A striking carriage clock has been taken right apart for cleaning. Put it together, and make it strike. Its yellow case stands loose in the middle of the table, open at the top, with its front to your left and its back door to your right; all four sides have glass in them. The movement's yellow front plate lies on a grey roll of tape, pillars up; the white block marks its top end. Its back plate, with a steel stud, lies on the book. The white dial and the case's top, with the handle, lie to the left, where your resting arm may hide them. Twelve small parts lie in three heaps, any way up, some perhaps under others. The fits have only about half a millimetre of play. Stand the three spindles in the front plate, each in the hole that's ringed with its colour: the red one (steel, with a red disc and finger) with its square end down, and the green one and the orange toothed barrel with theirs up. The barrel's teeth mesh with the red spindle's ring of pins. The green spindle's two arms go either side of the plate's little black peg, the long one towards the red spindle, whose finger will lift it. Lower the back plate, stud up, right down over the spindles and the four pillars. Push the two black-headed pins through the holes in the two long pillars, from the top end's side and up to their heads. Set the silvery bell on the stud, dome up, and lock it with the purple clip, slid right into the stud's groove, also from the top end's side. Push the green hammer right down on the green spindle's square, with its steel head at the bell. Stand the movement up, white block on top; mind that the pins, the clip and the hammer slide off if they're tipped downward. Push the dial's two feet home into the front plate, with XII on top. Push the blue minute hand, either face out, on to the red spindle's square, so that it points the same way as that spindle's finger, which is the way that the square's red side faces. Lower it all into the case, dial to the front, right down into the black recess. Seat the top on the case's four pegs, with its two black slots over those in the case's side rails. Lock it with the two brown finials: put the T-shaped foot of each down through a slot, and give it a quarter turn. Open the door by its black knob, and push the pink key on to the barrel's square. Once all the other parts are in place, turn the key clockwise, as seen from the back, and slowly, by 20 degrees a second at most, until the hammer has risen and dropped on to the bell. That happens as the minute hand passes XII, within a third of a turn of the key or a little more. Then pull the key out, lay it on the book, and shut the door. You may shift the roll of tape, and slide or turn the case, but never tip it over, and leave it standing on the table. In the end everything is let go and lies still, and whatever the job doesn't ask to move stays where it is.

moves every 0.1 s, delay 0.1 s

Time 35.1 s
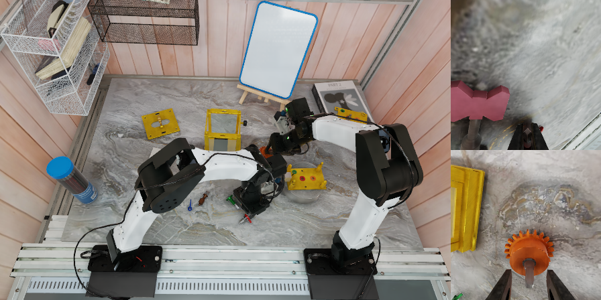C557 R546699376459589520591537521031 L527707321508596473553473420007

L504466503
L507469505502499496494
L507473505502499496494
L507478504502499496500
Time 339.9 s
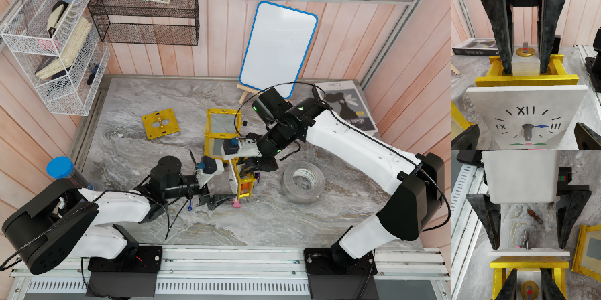C557 R515661337444581486476500597020 L510672335595520526526502403092

L490512496497500504460
L494513497497500504460
L497519497497501504472
L498523497497501503492
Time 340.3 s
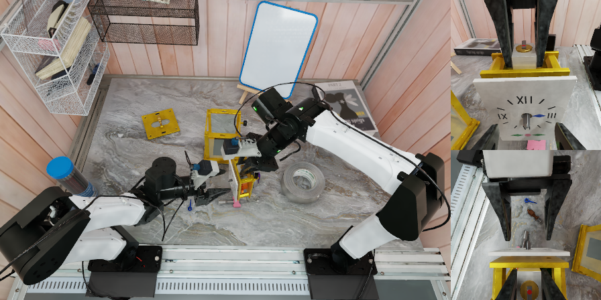C557 R515661337444581486476500597020 L507672334595520525525502403052

L498521498498500503495
L499512499
L500502501
L500502501
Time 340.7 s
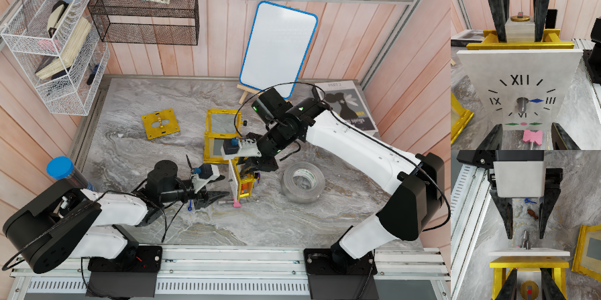C557 R515661337444581486476500597020 L507677334594522524525500403047

L500504501
L502506502
L505506503
L507504503
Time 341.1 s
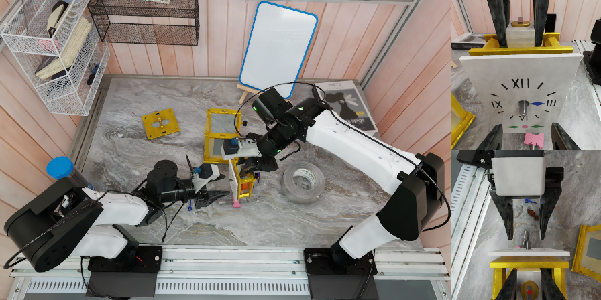C557 R515661337444581486476500597020 L507677334594522524525501403047

L510500504
L508497506
L509495507
L509494507
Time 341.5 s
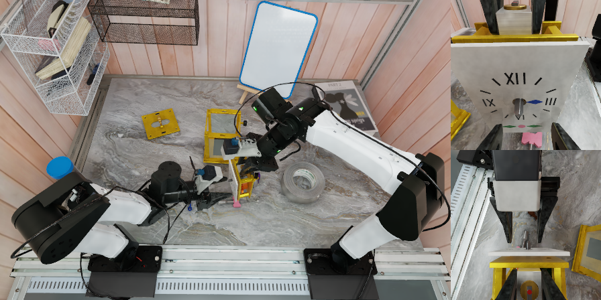C557 R515661337444581486476500597020 L509680333594524524524500403047

L509494506
L508494506
L506494506
L505495506
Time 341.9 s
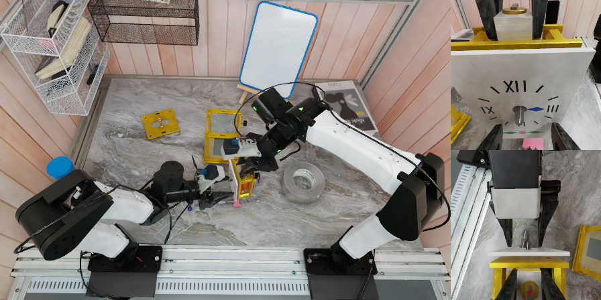C557 R515661337444581486476500597020 L510679334594524524525501403047

L504495505
L504496505
L504496505
L504496504
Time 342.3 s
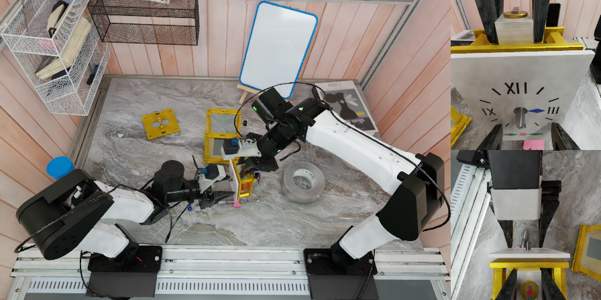C557 R515661337444582486476500597020 L511679334594524524525501403047

L503496502
L502496502
R498499499 L501497501
R498499499 L501498501
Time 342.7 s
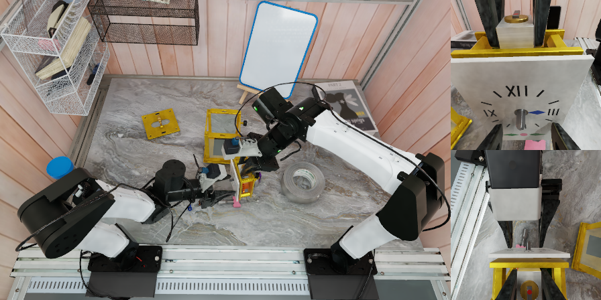C557 R516661337445582486476500597020 L511679335594524524525501403047

R498499499 L500498501
R498499499 L500498501
R498499499 L500498501
R498499499 L500498501
R498499499 L500498501
R498499499 L500498501
R498499499 L500498501
R498499499 L500498501
R501499501501500502490 L499498502
R504499503502500502490 L498498502
R511497504506500503490 L496498501
R518496505509500504490 L493500499
R526494505512500505490 L485502495
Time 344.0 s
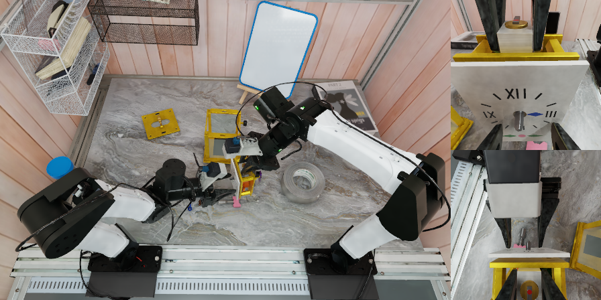C557 R517661338443581488476498597020 L512677336594523525526502403047

R534493506515500504490 L477505491
R534494507515499503490 L472512487494500503491
R530496505515498502490 L471522481487500507491
R522500504512498501490 L477529479478498510494
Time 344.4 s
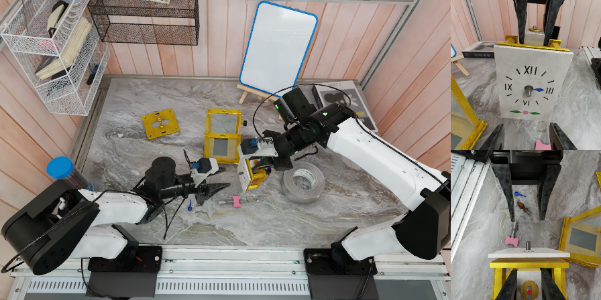C557 R525658340438579498477484596020 L506672337594517530529504405041

R517502502509499500490 L482535478471497512500
R512502501506499499490 L481543479461492516500
R509502502504500499490 L479546482455487519500
R507502501503500499490 L474546483450479524500
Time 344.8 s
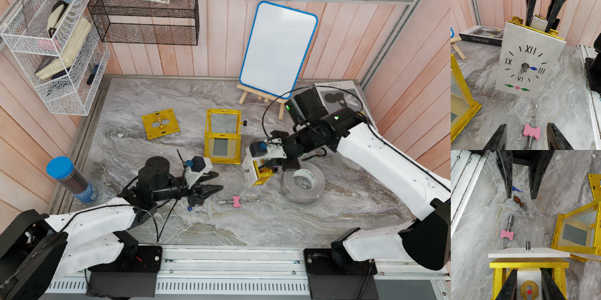C557 R528658340437578502476478594020 L502672334591527530534488407038

R507502501503501499490 L469550479445474528500
R507502501503501499490 L460558475442465536500
R507503501503501499490 L451563472441458543500
R506502501 L442565469448450550500
